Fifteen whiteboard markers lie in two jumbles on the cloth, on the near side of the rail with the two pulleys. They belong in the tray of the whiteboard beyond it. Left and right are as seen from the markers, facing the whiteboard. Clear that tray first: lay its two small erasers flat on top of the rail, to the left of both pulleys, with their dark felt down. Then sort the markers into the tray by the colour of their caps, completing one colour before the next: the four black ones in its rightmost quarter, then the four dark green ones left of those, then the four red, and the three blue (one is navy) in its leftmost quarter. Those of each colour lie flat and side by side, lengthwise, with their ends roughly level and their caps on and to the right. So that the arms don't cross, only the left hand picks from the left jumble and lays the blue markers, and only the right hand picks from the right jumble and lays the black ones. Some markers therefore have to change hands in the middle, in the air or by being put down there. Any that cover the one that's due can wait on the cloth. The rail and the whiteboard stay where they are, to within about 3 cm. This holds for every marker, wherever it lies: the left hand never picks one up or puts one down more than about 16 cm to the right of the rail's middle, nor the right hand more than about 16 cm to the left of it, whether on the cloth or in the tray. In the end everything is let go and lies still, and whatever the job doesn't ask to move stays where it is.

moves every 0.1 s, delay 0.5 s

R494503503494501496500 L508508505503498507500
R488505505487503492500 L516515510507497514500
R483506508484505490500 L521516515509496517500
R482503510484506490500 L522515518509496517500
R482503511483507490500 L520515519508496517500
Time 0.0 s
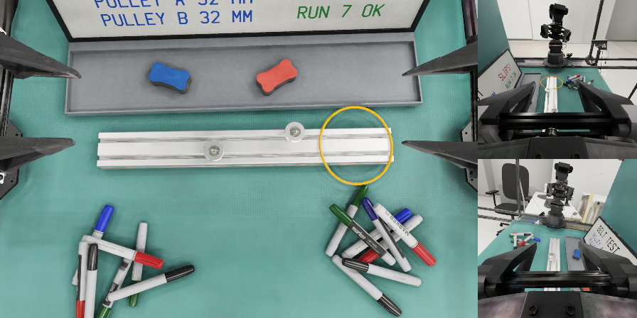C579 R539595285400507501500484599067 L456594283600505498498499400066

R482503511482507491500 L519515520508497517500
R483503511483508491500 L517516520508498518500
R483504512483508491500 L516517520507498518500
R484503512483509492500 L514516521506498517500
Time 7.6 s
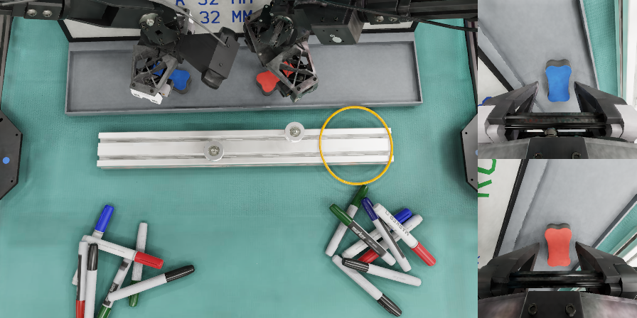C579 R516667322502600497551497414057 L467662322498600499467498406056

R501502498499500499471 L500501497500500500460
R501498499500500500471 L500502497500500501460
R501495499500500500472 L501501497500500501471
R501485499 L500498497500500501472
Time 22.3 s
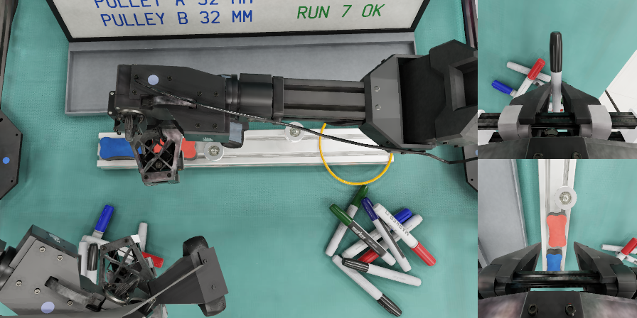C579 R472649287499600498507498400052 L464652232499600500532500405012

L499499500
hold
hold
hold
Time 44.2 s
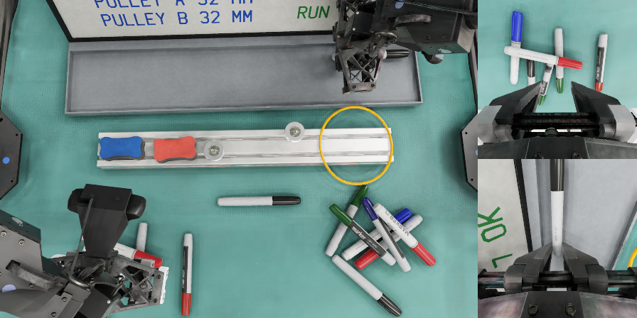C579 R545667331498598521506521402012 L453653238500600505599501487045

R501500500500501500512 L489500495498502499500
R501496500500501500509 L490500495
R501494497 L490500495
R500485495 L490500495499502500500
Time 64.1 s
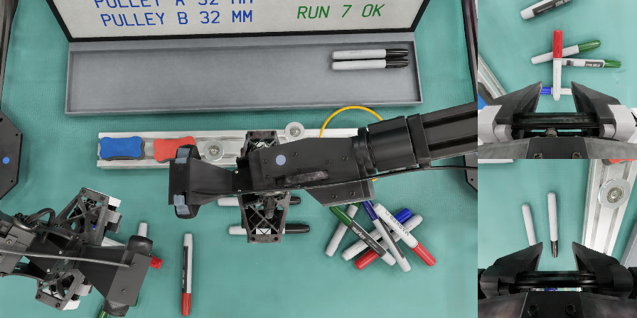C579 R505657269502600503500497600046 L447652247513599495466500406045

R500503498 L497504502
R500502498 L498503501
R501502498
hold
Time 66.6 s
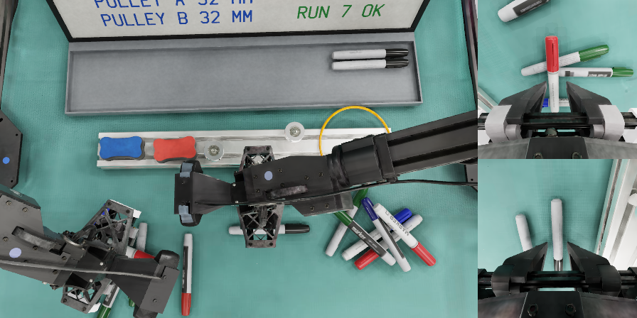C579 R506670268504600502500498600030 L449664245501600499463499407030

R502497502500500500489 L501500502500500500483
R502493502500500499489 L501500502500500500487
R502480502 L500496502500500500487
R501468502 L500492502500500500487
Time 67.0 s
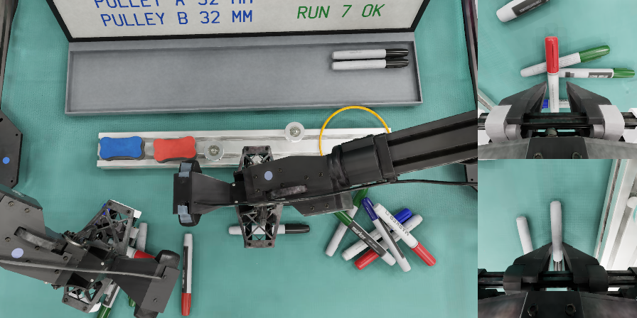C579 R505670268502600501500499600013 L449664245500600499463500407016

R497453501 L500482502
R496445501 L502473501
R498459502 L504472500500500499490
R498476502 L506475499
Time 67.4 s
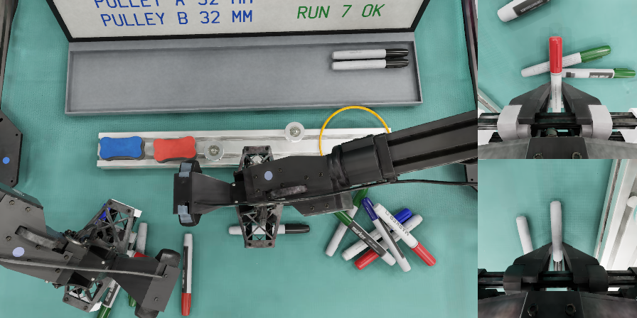C579 R506669268505600502500498600013 L448664246500600499463499407013

R498488502 L505480499
R498491501 L506482498
R498491501 L506484498
R498491502 L506484498
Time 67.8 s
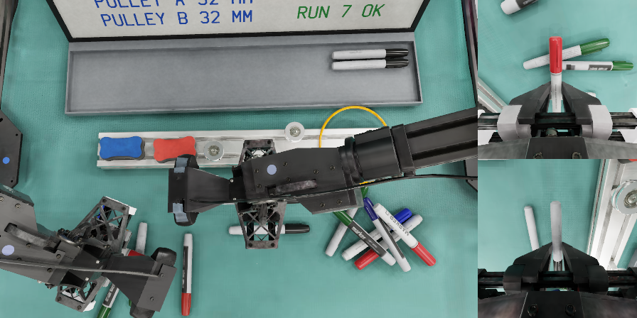C579 R506657268505600502500498600013 L447659247498600501463500407013

R498492501 L506484498499500499490
R499495500 L505485499
R500498500 L506489498
L506491499
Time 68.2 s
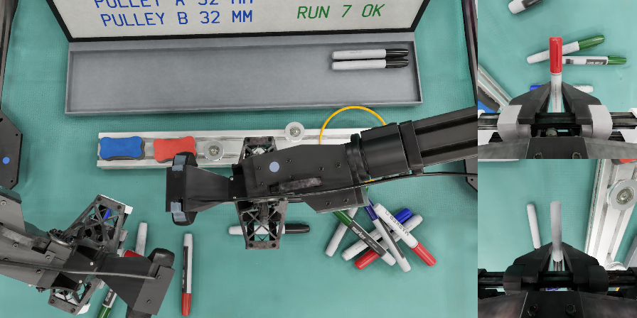C579 R506656268505600502500498600013 L447655247498600501463500407013

L506492499
L506493499
L506493499498500497490
L506493499498500497490
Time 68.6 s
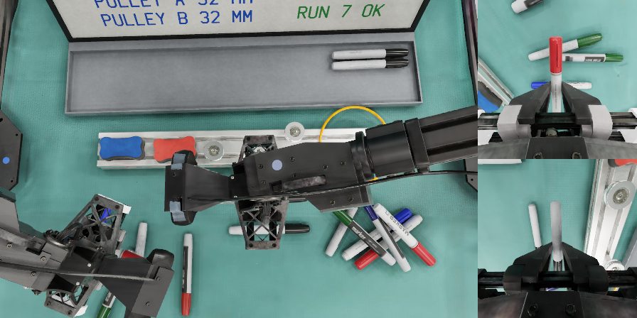C579 R505654267503600501500499600013 L447652247497600502463500407013

L505494499
L503497499
L501499499
hold
hold
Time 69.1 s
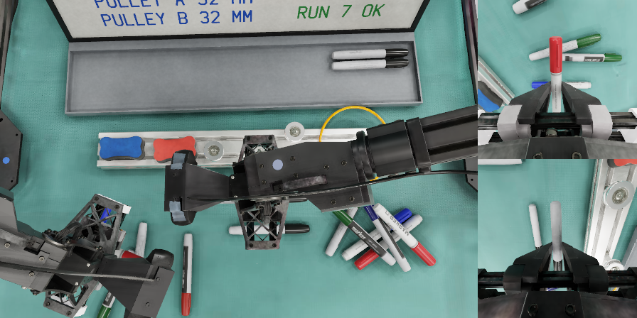C579 R505654267503600501500499600013 L448651247498600501463500407013

hold
R510493510501500500490
R519487520503499500490
R523484525503500500490
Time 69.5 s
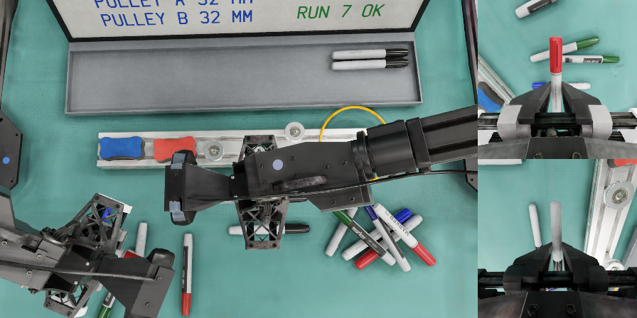C579 R505654267503600501500499600013 L449650246499600500463500407013

R526489529503500499490 L508500510500497501490
R529493531503500499490 L515499520500495501490
R531495533503500499490 L521500528501493501490
R523499523 L514502521501494501490
R523502523503500499490 L514504521501495502490
R527504525503499499490 L517504525501495502490
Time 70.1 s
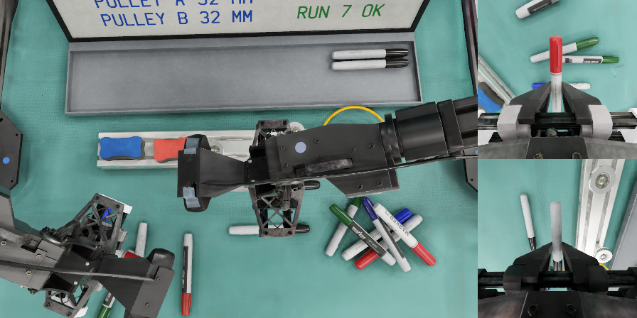C579 R513648275502600504500496600013 L450650248500600499464499407013

R531504529503499499490 L522505531501494502490
R523504524502500498490 L516505524501495502490
R523505523502500498490 L511514518501495502490
R527506525503500498490 L509522516501495502490
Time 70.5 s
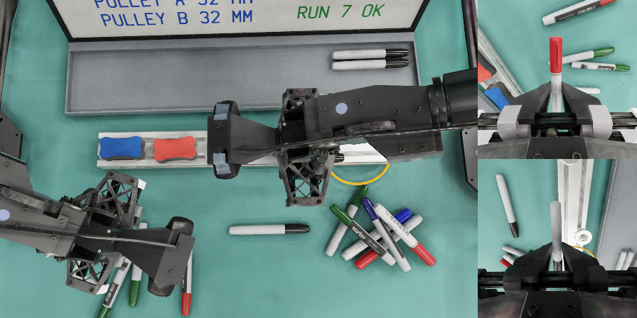C579 R521646284501600507500493600013 L456649255500600499471499404013

R532505530503500498490 L510528518500494503490
R524506523502500498490 L507522515500495502490
R524507523502500497490 L502521508500497502490
R527507525503500497490 L499522502501498502490
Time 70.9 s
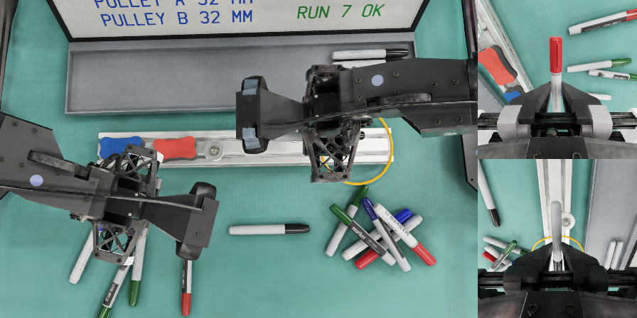C579 R529646293501600509500491600013 L462651263499600500477499403013

R532507530503500497490 L495526501501498503490
R524506523 L493521501501499503490
R524509522502500498490 L491518501500499503490
R527512524502500497490 L491517501500499503490
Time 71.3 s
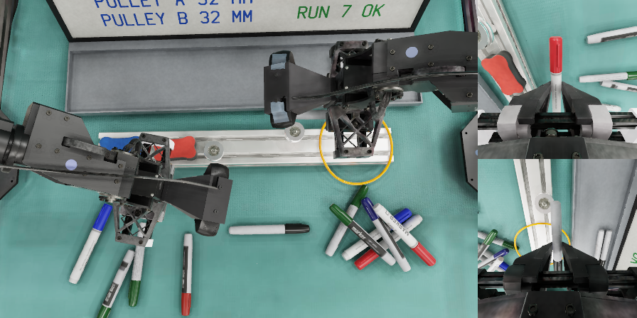C579 R536645301500599512500488599013 L465657268499600499482499402013

R532513529502500497490 L491518501501499504490
R524511522502500497490 L492515502501499504490
R520521518501500497490 L492513502501500503490
R519532515501499496490 L492512501
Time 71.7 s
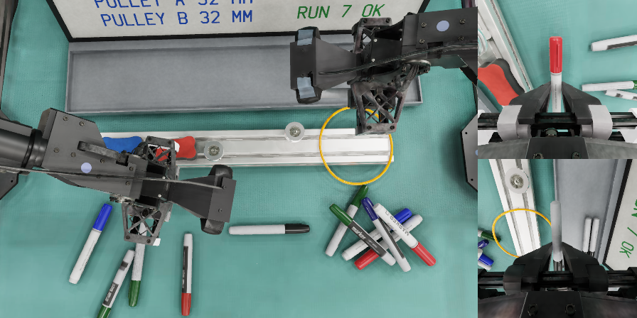C579 R543645309500599515500485599013 L466661268499600500483499401013

R521538518502500496490 L492513501
R517541514501500495490 L492512501500499503490
R513544508500500495490 L492512501501499503490
R510538503499500495490 L491510501501499503490
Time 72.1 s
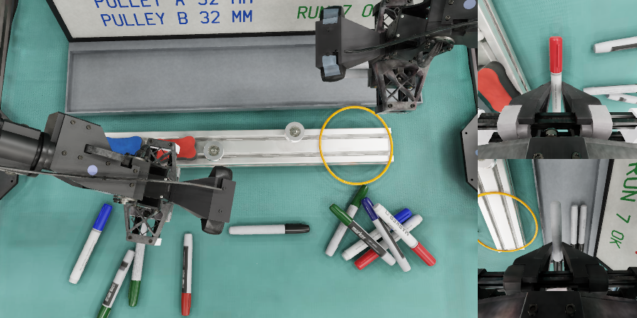C579 R551649318499598518500482598013 L466664268499600499483499401013

R510532501498500495490 L492508501500500503490
R509525499498500495490 L494506500
R509521499498500496490 L497504500500500502490
R508518499498501496490 L498503501500499501515
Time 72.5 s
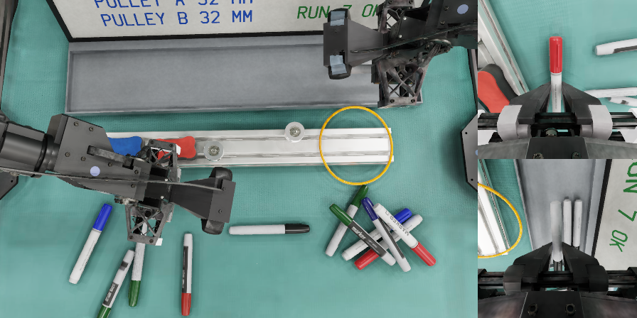C579 R554659323500598521500479598013 L466666268499600500483499401013

R508516499499501496490 L498502501500499501515
R508514499499501496490 L498499501500500501513
R508512498499501496490 L498495500
R505509498499500497490 L499485500
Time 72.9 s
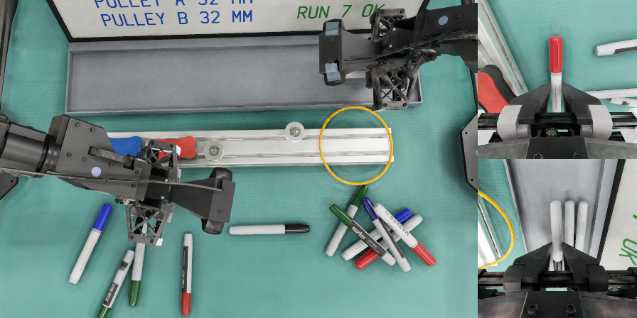C579 R555664324501598521499479598013 L465666268499600499483499401014

R504508499 L500476500
R503507499499500498514 L495473492500495501506
R503506499499500498511 L491474484500490502506
R503503498499500498508 L489480480501484503516
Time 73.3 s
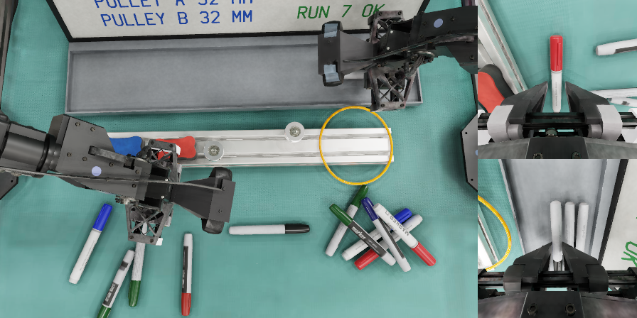C579 R555665324501598521499479598013 L465665268498600499483499401027

R503499497 L488484476500482503513
R503490496 L488488477500480504507
R502482495 L488490478500479504500
R498474490498500498512 L489493479499481504500
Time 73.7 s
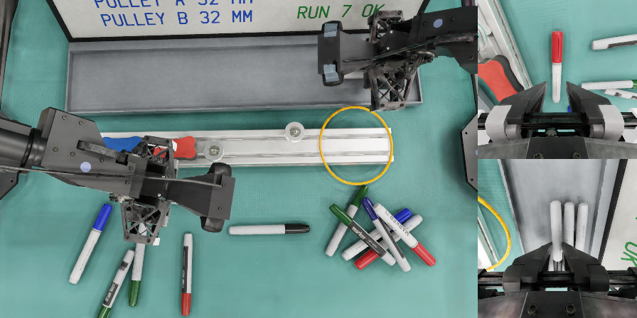C579 R555665324500598521499479598022 L464658267497600500490499401032

R494470485498499498512 L490494480499483503500
R493473485497499498507 L491495484499486502500
R487482477497499498513 L491496484499488502500
R482491471497499498513 L491497484499488502500
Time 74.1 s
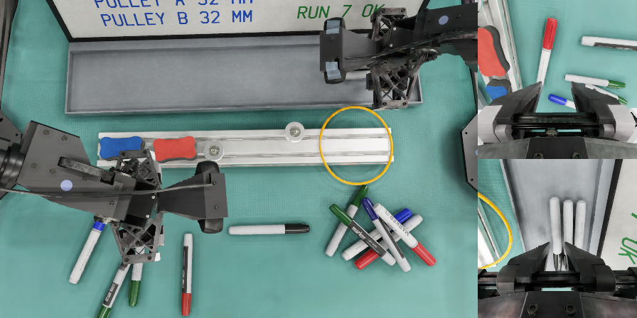C579 R555661324501598521501479598022 L461654260493600499516500401044

R477495464497499498508 L490498484499487503500
R484499474497499497500 L492498488500491502500
R484504475497500497500 L492499488500491502500
R482507472497501497500 L492499487499489502500
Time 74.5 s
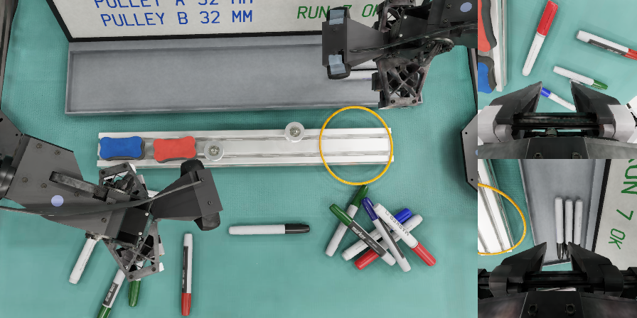C579 R552650319501598519500481598038 L459652255491600497535500406044

R478508465497500497500 L490499485499487503500
R484507473497499497500 L491499489499491502500
R484508473497499496500 L490500488499491502500
R482508472497500496500 L490501487499489503500
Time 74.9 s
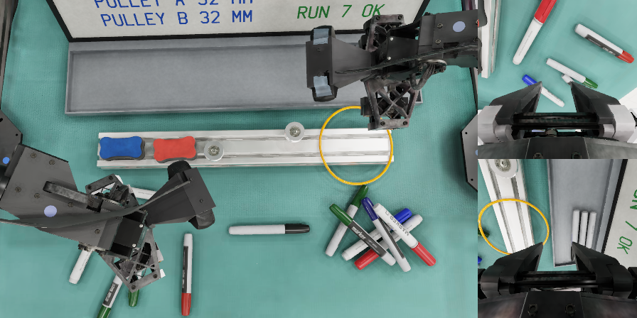C579 R546647310500599517500483599046 L457652251490599495548500412044

R478508465497500497500 L488502486499487503500
R485508473498499497500 L489503489499492503500
R484508473498499497500 L488503490499492503500
R481508471498500497500 L487503489499489503500
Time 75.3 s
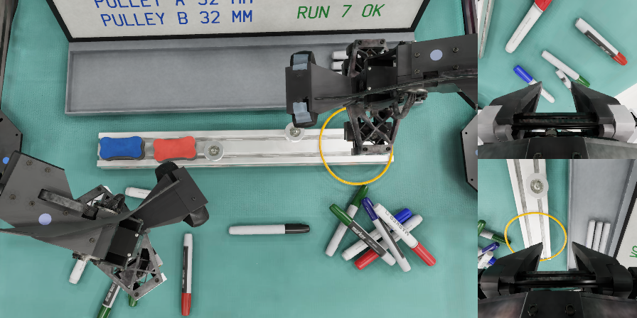C579 R539647300500599514500486599046 L456651247490599492559499420044

R478508465498500497500 L486503486499487503500
R484508473498500497500 L488503489499491503500
R484507473498500497500 L488504490499491503500
R482508471498500497500 L487505490499489503500
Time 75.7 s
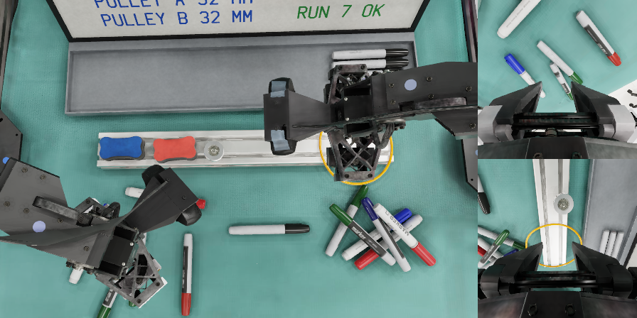C579 R532647289500599511499489599046 L455651243490599488571499430044

R478508465498500498500 L486505487499487503500
R484508472 L488505490500491503500
R484509473498499498500 L489506492500493502500
R481510471498500497500 L490507494499493502500
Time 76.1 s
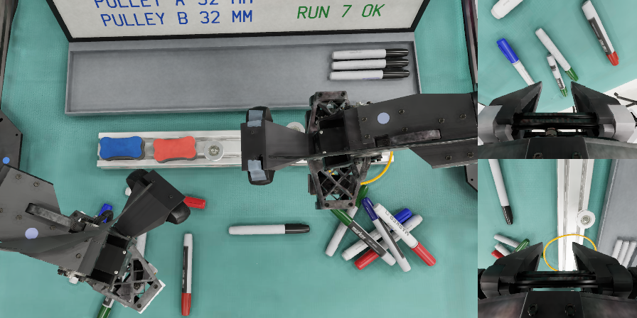C579 R525647280501600508499492600046 L453651239490598485580499440044

R479511468498500497500 L490508494499493503500
R485510473498500497500 L490506496500495503500
R490515480 L489506496500496503500
R492519486 L490506497500497503500
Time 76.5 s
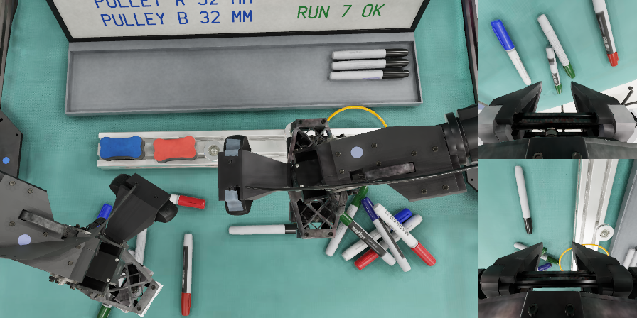C579 R519647271500600506498494600046 L452652236491598483586499450044

R493522489499500498500 L491506498501497502500
R494520488 L490506498501498502500
R495517490 L491506498
R496515491 L491505499501499503500
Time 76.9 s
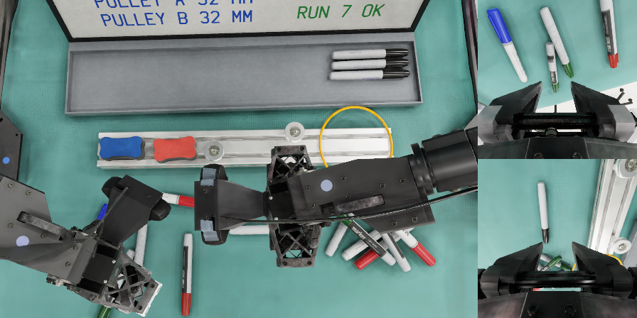C579 R513650261501600504499497600046 L451653235492598480590498457044

R497514492 L492505499501498503500
R497514493 L491505499501499503500
R498513493499500499500 L491505499501499502500
R498513493 L491505499
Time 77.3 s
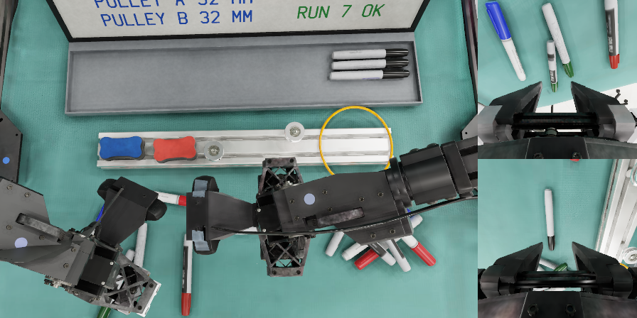C579 R511654259502600503498497600046 L451654234493598480591498459044

R499511494 L493504499
R500509497 L496502500
R500508497 L497502500
R500507498 L499501500
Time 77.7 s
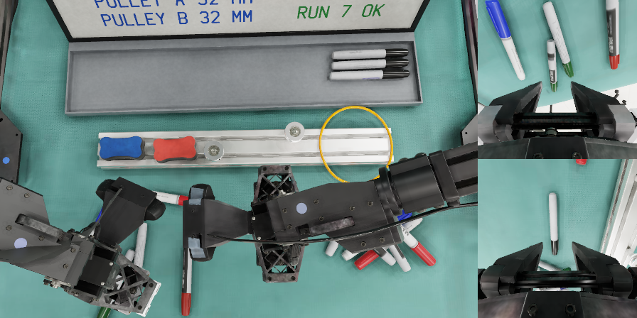C579 R510656257501600502499498600046 L450654234493598480592499460044

R501508498
R501508498
R501505498
R500503498
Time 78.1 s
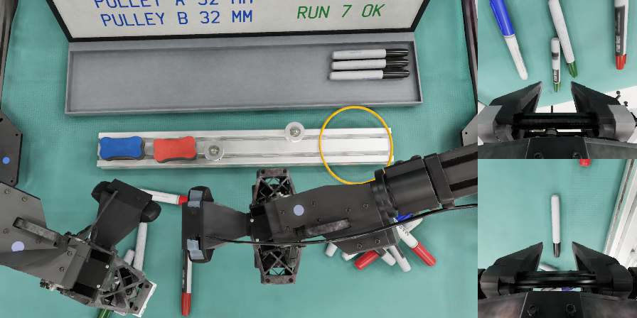C579 R510657257501600501499499600046 L449655234492598480592500460044

hold
hold
hold
hold
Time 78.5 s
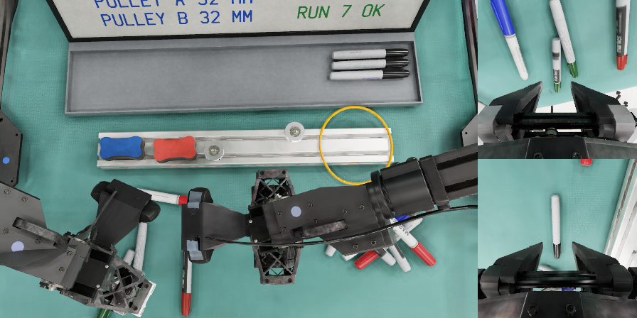C579 R510658256502600502498498600046 L448655234492598481592500461044

R502514501501500498483 L498512498499499501481
R505529501501500497483 L496523496499499502481
R506530501501500497490 L496524496499499503489
R506526501 L496522496
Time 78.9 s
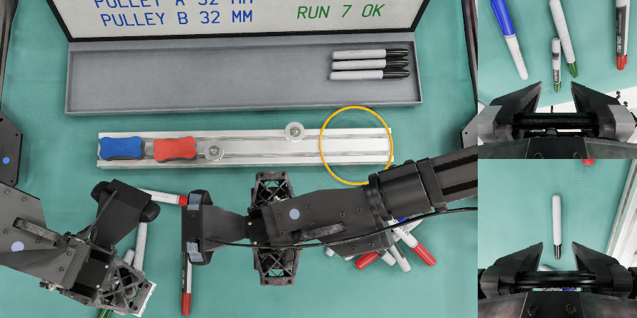C579 R510658256502600502498498600046 L448655234492598480592500461044

R506522501 L497521496
R505519501 L497519497
R506517501 L497516498
R506513501 L497512499
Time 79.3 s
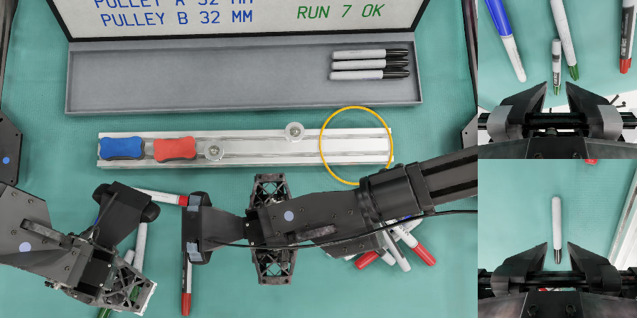C579 R510665256504600502499498600030 L448660233491597479593501462027

R506511501 L498510499
R506512501 L498508499
R507512502 L498506500
R504508501 L499503500500501500500
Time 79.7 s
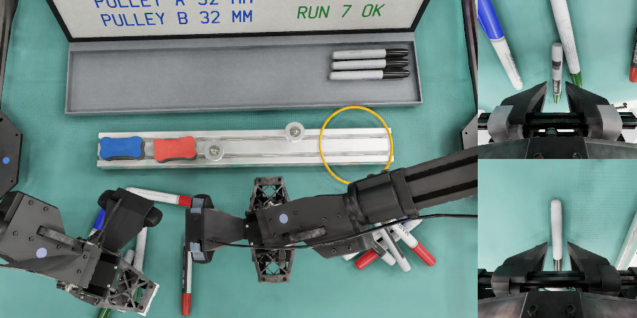C579 R510670256504600502499498600030 L447666231490597479593501463027

R502505500500500500500 L499501500
R502503501500500500471 L499500500500501500473
R501501500500500500471 L499499501500501499473
R503502501500500499484 L499499501500501499486
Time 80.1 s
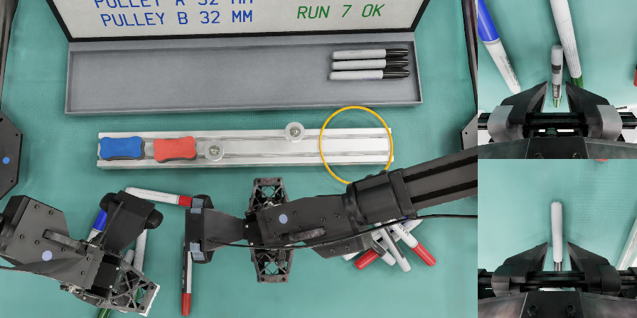C579 R509670256503600502499498600030 L447667231490597479593501463027

R503502501500500499489 L499499500500501500487
R503498501500500499489 L500495501500501500487
R503494501500500499489 L501491502500501500487
R502481501 L502480504503501498490
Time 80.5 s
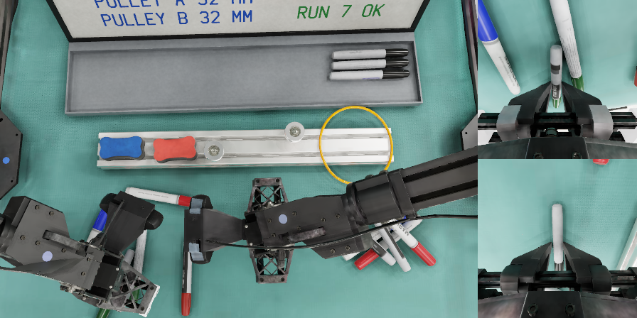C579 R509670255502600501499499600012 L447667231491597479593501463013

R502468501 L504470504505500496490
R499453500 L506462503509500494490
R498446500 L507457503512501493490
R498461500 L507463502510502494490
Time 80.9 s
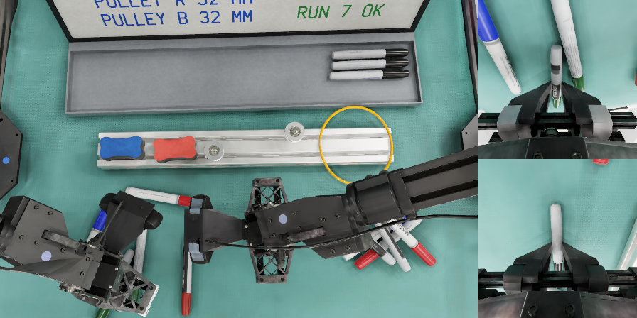C579 R509670256503600502499498600012 L446666231490597480592502462013

R499477501 L506472501507502495490
R499488501 L506480501505501496490
R499491501 L506484500503500496490
R499491501 L506485500502500496490
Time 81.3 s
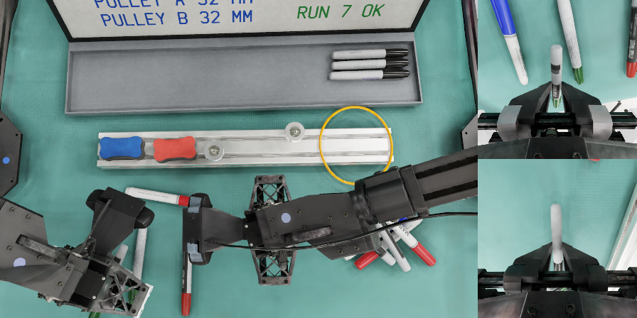C579 R510658256505600502499498600013 L447655233494599491593502463013

R499491501 L506485499502500497490
R499493501 L506486499502500497490
R500497501 L506486499502500497490
L505489499501500497490
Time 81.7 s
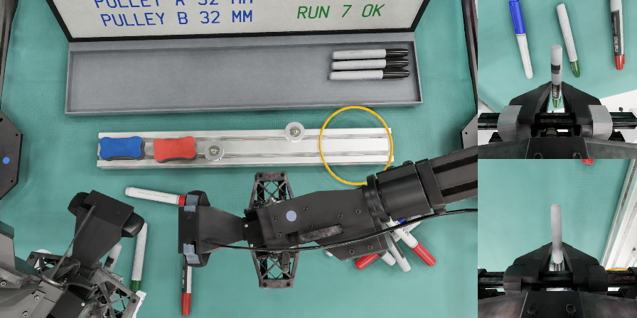C579 R510656256505600502499498600013 L447650234497600498592502462013

L505492498
L505494497
L505494497
L505494498
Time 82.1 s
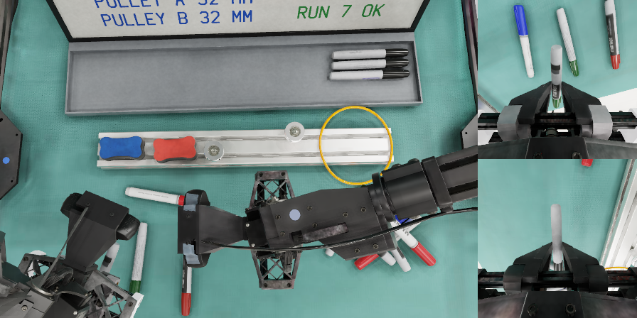C579 R509654255503600502499498600013 L447647234499600501592502462013

L505494498
L504496498
L502497499
hold
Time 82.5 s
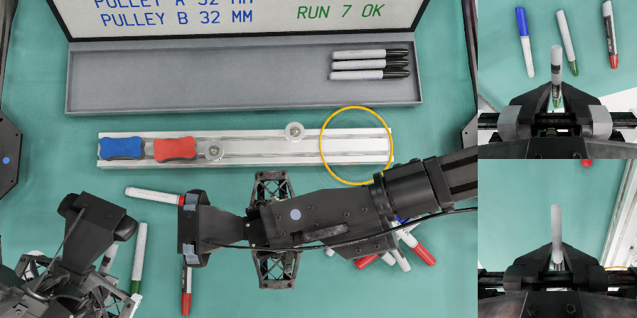C579 R509654255503600502499499600013 L448647234499600502592501462013

hold
hold
hold
R508493511501500500490
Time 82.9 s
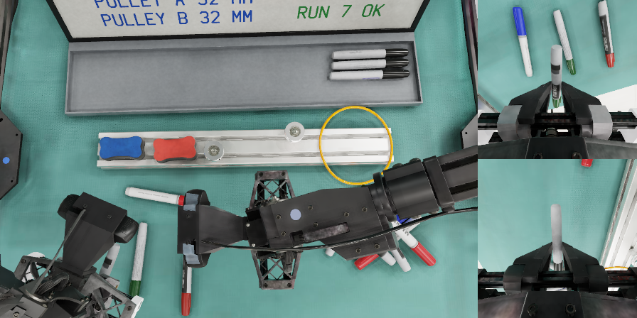C579 R509654255503600502499499600013 L448645234501600501592500462013

R517486522502500500490
R521482528
R523487533503500500490
R525493533
R527496534503500499490
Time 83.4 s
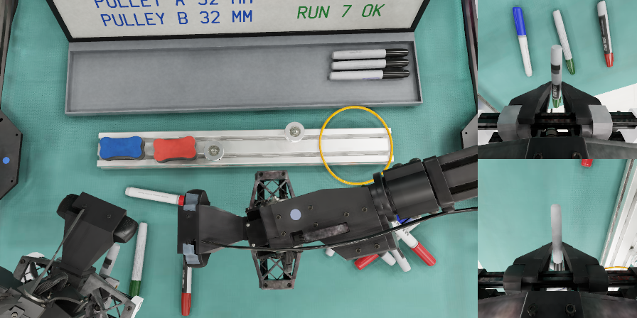C579 R510654256503600502499498600013 L449645234501600501592500462013

R519498525
R520501525
R522503528502499499490
R525503534
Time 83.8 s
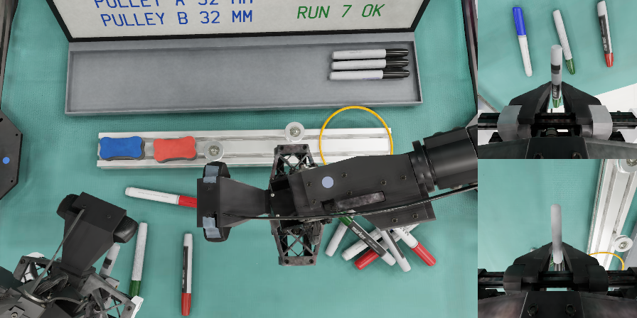C579 R518648266502600504499496600013 L449645234501600501592500462013

R520503527502500499490
R520504526502500499490
R523504528503499499490
R526505533
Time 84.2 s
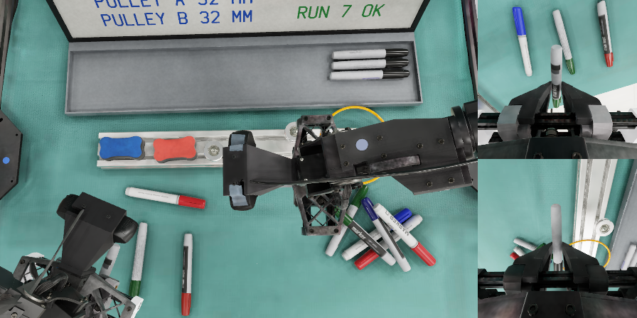C579 R525646275502600506499494600013 L449645234501600501592500462013

R520505527
R521505526502501499490
R523505528
R527505532502500498490
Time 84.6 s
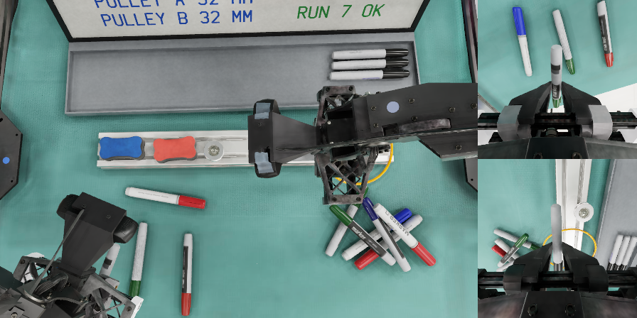C579 R533646287502600508499492600013 L449645234501600501592500462013

R521506526502500498490
R521507525502500498490
R523509527502499498490
R526510533502500498490
